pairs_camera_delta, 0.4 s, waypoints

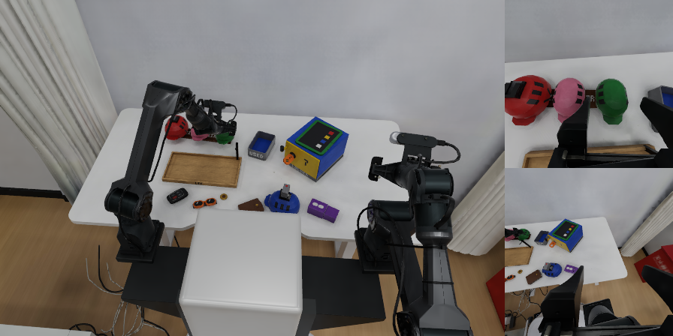R 350 6 842, 15 -10 98, 98 17 -13, 100. L -119 -158 1341, 14 -9 99, 98 12 -13, 89. Camera 983, 0 -67 -74

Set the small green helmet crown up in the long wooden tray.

L: position x=+10 y=+16 z=+54 rotation rx=+1.8 ry=+0.0 rz=+0.5 grip=-1
